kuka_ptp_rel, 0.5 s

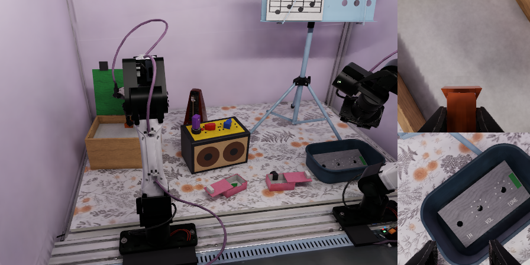R joints 42 44 58 -82 37 70, 166 -292 234, 61 -26 -75, -54 -83 -15, 33. L joints 0 100 85 -56 -23 -50, 391 370 164, 28 39 -87, 80 -59 -1, 17. Camera -568 289 688, 84 -13 -52, -15 -99 1

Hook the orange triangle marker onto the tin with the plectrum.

R: GRIP(33.8)
L: PTP_REL {A1 5.65, A2 5.66, A3 9.94, A4 -7.12, A5 14.32, A6 -10.22}
L: GRIP(10.9)
